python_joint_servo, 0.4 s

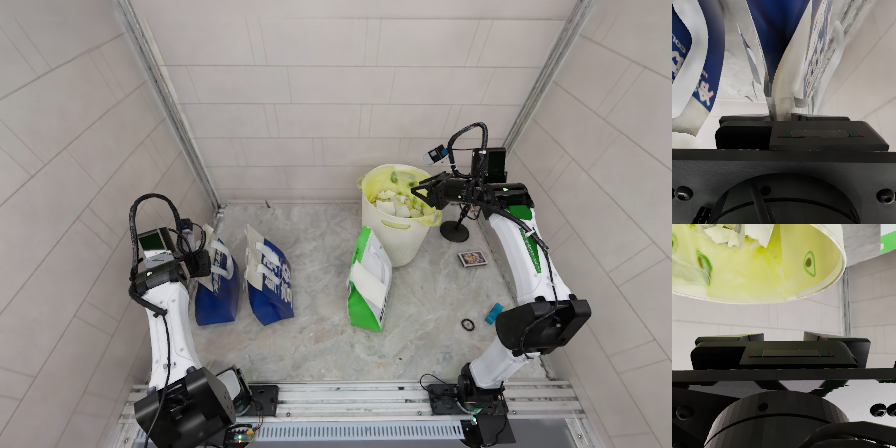R joints 2 96 109 -48 -37 -21, 444 -183 388, 63 62 -47, -70 72 2, 36. L joints 30 65 62 -43 15 15, 305 425 251, 70 9 -70, -13 99 0, 11. Camera -131 56 899, 65 -1 -76, -1 -100 1
right.servo_j([0.035, 1.679, 1.909, -0.840, -0.638, -0.369])
right.gripper.move(0.036)
left.servo_j([0.519, 1.141, 1.091, -0.753, 0.262, 0.264])
left.gripper.move(0.011)

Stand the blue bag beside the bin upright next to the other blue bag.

right.servo_j([0.041, 1.661, 1.904, -0.831, -0.634, -0.361])
left.servo_j([0.521, 1.148, 1.066, -0.725, 0.284, 0.271])
left.gripper.move(0.000)
